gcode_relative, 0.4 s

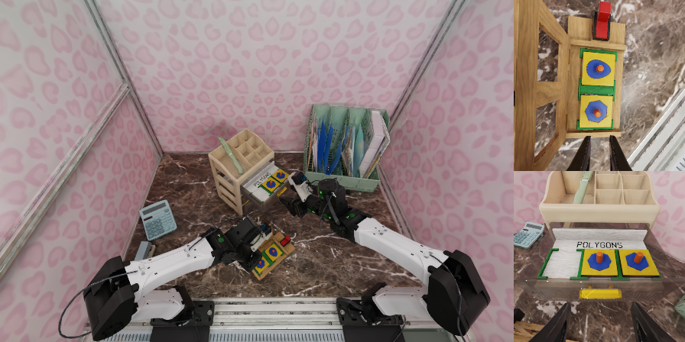R 331 -51 220, 64 66 -40, 72 -69 1, 63. L 152 66 98, 14 -41 -90, -73 -66 18, 20. Camera -117 55 887, 64 1 -77, 0 -100 -1

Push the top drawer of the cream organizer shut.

T1 G91 G1 X0.0 Y0.0 Z0.0 A0.0 B0.0 C0.0 S63.9
T2 G91 G1 X-0.1 Y1.6 Z21.9 A-14.3 B5.4 C5.3 S20.3
